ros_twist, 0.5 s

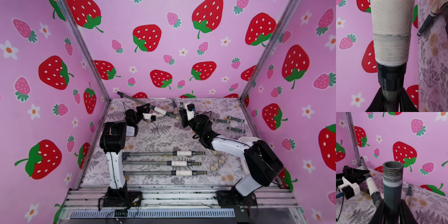R 414 -31 243, 86 51 -5, 51 -86 1, 21. L 555 193 140, 85 -53 -3, -6 -3 -100, 22. Camera -133 45 894, 64 1 -77, -1 -100 -2

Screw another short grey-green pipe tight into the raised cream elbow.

right_twist: {linear: {x: -0.004, y: 0.004, z: 0.000}, angular: {x: -0.04, y: -0.01, z: -0.72}}
right_gripper: {position: 0.000}
left_twist: {linear: {x: 0.000, y: 0.000, z: 0.000}, angular: {x: 0.00, y: 0.00, z: 0.00}}
left_gripper: {position: 0.000}
